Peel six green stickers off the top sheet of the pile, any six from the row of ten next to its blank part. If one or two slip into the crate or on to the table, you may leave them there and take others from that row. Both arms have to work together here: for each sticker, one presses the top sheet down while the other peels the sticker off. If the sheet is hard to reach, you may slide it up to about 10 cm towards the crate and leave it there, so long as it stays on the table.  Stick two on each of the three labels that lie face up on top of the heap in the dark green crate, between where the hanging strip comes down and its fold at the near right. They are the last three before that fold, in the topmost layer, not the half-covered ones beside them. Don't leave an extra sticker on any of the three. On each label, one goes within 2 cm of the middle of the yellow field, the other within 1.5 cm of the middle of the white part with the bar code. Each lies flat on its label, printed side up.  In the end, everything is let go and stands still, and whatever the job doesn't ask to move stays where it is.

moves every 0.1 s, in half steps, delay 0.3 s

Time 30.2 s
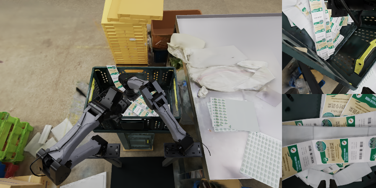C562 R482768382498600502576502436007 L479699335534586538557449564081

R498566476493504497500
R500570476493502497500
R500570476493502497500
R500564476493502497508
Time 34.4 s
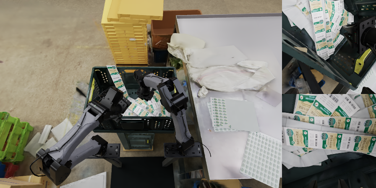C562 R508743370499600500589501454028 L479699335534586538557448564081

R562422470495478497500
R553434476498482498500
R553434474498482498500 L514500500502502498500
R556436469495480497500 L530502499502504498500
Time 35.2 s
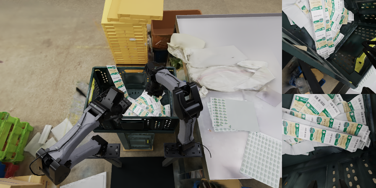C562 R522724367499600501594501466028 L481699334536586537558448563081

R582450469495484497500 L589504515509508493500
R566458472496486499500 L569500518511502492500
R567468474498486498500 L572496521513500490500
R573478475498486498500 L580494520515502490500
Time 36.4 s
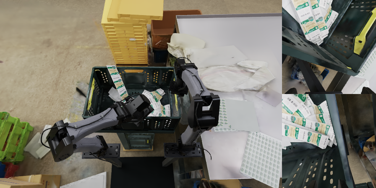C562 R557712361499600499596500472028 L512707330545584530567446551081

R581494475502490500500 L616476517515510481500
R566492482502492500500 L595476516514506484500
R562494480504490497500 L597476515514506484500
R565496478504490497500 L601476515514508484500
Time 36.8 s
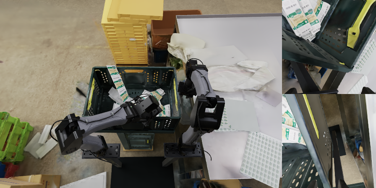C562 R569713358499600498596500472028 L524708331550581530567442546081

R579500472504492497500 L618478514513510482500
R566496480506494497500 L597480511514508484500
R562498480507492495500 L597480509514508484500
R565500478507490495500 L602480508514510484500
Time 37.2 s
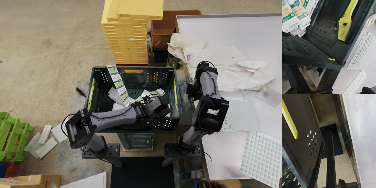C562 R580714354498600497596501471028 L536708331554579528567439542081

R579504472507492495500 L619482508514512484500
R567500477509494493500 L598482507514510484500
R565502478509492493500 L596482505514512484500
R569502477507492493500 L602484505514514486500
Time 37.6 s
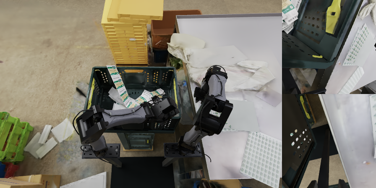C562 R588715350498600497596501470028 L546709331558577527567436539081

R583504471507494491500 L618486504514516484500
R567502477507494493500 L599488499512516486500
R565508478505492493500 L597492497512516486500
R571512475503492493500 L603492498512516484500
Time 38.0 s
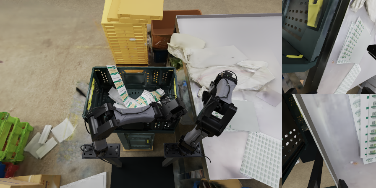C562 R599717345499600499595501469028 L558710331561574527566433534081

R582518469501494494500 L619494500513518482500
R569516477501494494500 L598496495512516484500
R572512481503494493500 L597500497512514484500
R580508482505494491500 L601502501511514482500
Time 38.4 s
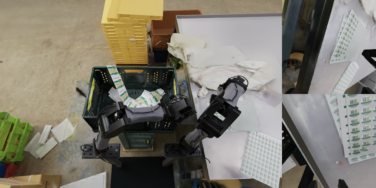C562 R609718340500600501594500467028 L570711332565572525565430529081

R593508476505496491500 L616506506511514478500
R583502485505496491500 L595506502511512482500
R581502488504494489500 L593508502511510480500
R583504485504492489500 L598508505511510478500
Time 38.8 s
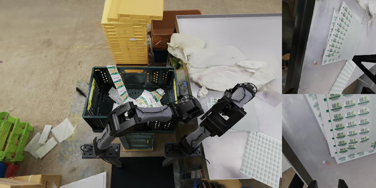C562 R618721334499600500594501466028 L582713333569568524563427525081

R592510478504494489500 L613512511512510474500
R576506484505496491500 L588510507511508480500
R569514489505494491500 L584514507511506480500
R564522494502494490500 L591512510513506478500
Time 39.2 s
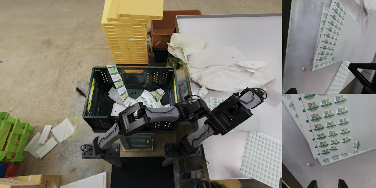C562 R628724330500600500593500464028 L593717335573563524560423522081

R562526495502494490500 L595508512512506476500
R558532493503496491500 L593520510512506476500
R552534498502496490500 L591526510511506478500
R545536503504496489500 L593524510513506478500
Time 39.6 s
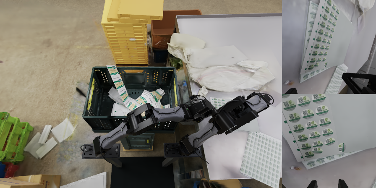C562 R635728327501600500593500464028 L604721338577558525555419520081

R537538504502496490500 L586526509511506478500
R529542502503496491500 L572536505509506482500
R520546497 L559546501510504486500
R516538496 L540540498509504491500
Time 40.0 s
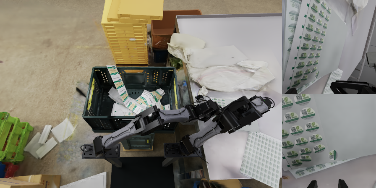C562 R640733326502600501593498464028 L616725341582551526548414518081

R516538498 L527546494507504495500
R516536498 L521544491506504497500
R514534496 L519534491506504497500
R512524496 L515538490506504497500
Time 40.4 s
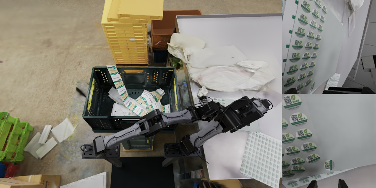C562 R642739326504600502593497465028 L623731343585546527543411516081

R512514496 L512538488506504497500
R510510497 L512536488506504497500
R507510495 L513534490508504497500
R507510495 L515532490507504495500
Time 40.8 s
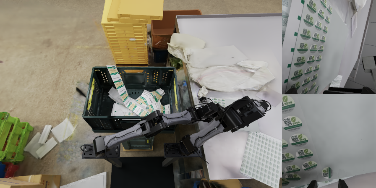C562 R643742327504600502593497465028 L624735343585546527543411516081

R505510495 L515528490507504493500
R501508496 L517524489507504493500
R500504498 L517524489507504493500
L515524490507504493500
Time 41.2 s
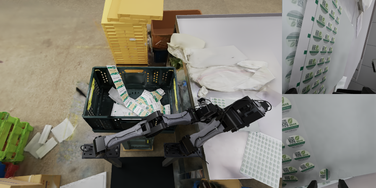C562 R644743326505600502594496465028 L623739343584548526545412517081

L513524490507504495500
L512524488507504495500
L512524488507504495500
L512524488507504495500
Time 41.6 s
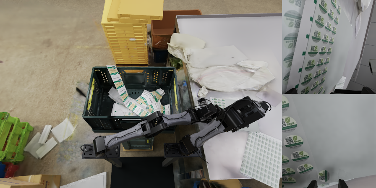C562 R644743326505600502594496466028 L624739343584547526544412516081

L508524489506504497500
L504524489
L498524490
L497524492499502506500
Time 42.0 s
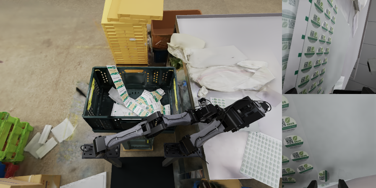C562 R644743326505600502594496466028 L625738343586543527541410514081

L495524493497500507500
L495524493497500507500
L495524493497500507500
L495524493497500507500
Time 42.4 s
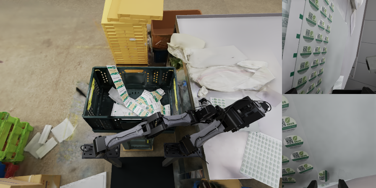C562 R644743326505600502594496466028 L626738343587541527539409512081

L495524493497500507500
L495522495495500507500
L493522495495500507500
L493522495495500507500
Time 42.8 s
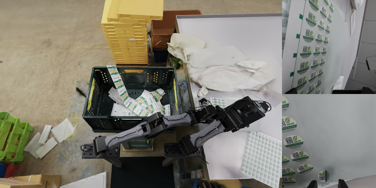C562 R644743326505600502594496466028 L626738343587541528539409511081

L493522495495500507500
L493522495495500507500
L493520495497500507500
L495520495497502505500
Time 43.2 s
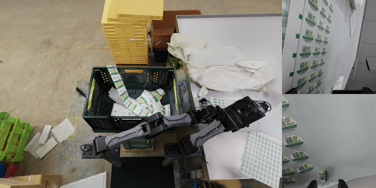C562 R644743326505600502594496466028 L626738343587541528539409512081

L493520497497502505500
L495518497497502505500
L495518495497502505500
L495518497497502505500
L495518497497500505500
L495518497497500505500
L495518497497502505500
L495516497
L495516497
L495516497
L495516497
L495516497
R497508494499498504500 L495520497
R495514491497498505500 L495524497
R492520489497498507500 L495526497
R490522489497498507500 L495526497
R489522492497496509500 L495526497
R491520495497496507500 L495526497
R491520497497496507500 L495526497
R491518497497496507500 L495526497
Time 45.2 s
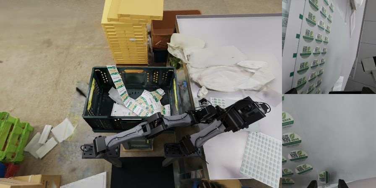C562 R643746324502600501594498465028 L626738343587541528539409512081

R493512497 L495526497
R496508499 L495526497
R498504498 L495526497
R498504500 L495526497
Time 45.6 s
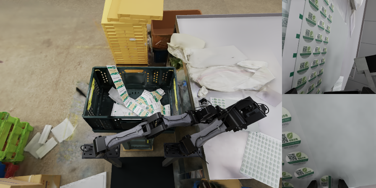C562 R642748324500600500594500466028 L626738343587541528539409512081

R498504498 L495526497
R498504498 L495526497
R498504500 L495526497
R498504500 L495526497
R498504500 L495526497
R498504500 L495526497
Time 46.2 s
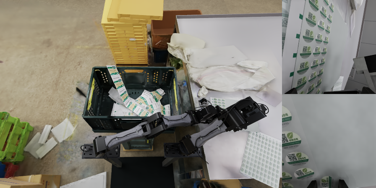C562 R642748324500600500594500467028 L626738343587541528539409512081

R498504500 L495524497
R498504500 L495526497
R498504500 L495526497
R498504500 L495526497
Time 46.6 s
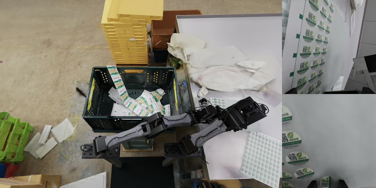C562 R642748324499600500594501467028 L626738343587541528539409512081

R498504500500502500495 L495526497
R498504500500502500495 L495526497
R498504500500500500495 L495526497
R494504501500500502495 L495524497
R494504501500500502495 L495526497
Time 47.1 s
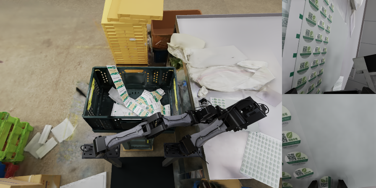C562 R642748324500600499594500467024 L626738343587541528539409512081

R492504501500502502495 L495524497
R492504501501502504495 L495526497
R492504501503502504495 L495526497
R490504502503502504495 L495526497
